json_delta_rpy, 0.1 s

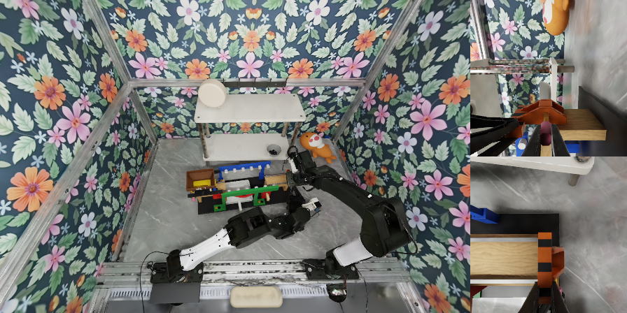R 364 -199 126, 49 7 -87, 13 -99 0, 12. L 335 -216 79, 99 -15 0, 0 2 -100, 12. Camera -125 84 908, 63 -1 -78, -2 -100 0

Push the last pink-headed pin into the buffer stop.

{"right": {"grip": 0.00}, "left": {"position": {"x": 0.3, "y": 0.1, "z": 0.0}, "grip": 0.00}}
